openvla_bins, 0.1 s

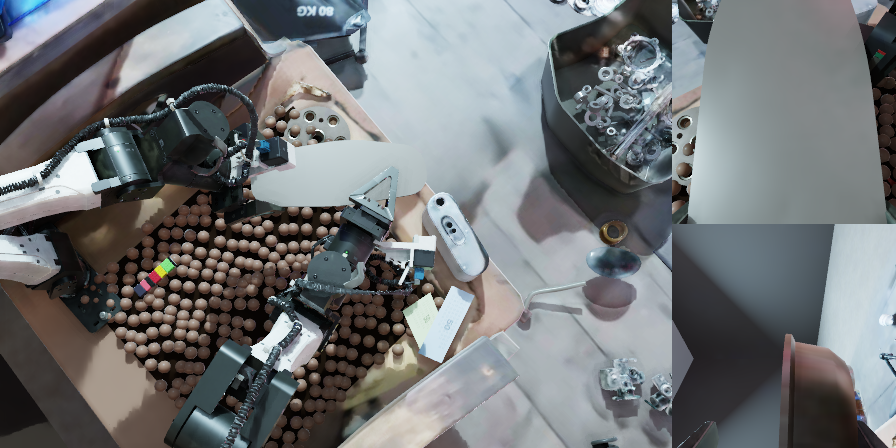R 77 -60 977, 50 -85 17, 0 20 98, 70. L -91 -63 981, 73 10 67, 10 96 -24, 85. Camera 1123, 0 -21 -98

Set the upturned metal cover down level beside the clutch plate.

124 139 128 128 128 128 217 128 127 129 128 128 128 136
